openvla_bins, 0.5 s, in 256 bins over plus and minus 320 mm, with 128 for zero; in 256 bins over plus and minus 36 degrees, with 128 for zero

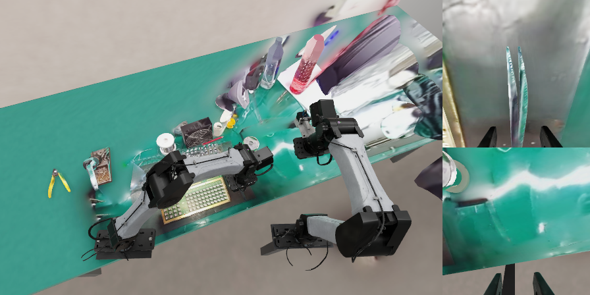R 276 15 811, -6 24 97, 98 -15 9, 30. L 73 148 918, 1 48 88, 93 -33 18, 41. Camera 895, 2 -47 -88

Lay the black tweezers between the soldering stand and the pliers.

128 128 128 128 128 128 83 129 127 124 125 133 127 0
